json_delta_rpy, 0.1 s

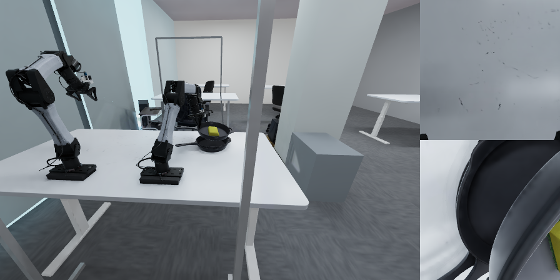R 389 -364 134, -12 -23 -97, -31 -92 26, 3. L 275 279 328, 49 0 -87, 0 -100 0, 95. Camera -650 -505 487, 92 6 -40, 7 -100 0

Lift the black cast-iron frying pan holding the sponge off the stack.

{"right": {"position": {"x": 0.1, "y": 0.2, "z": -0.5}, "grip": 0.00}}
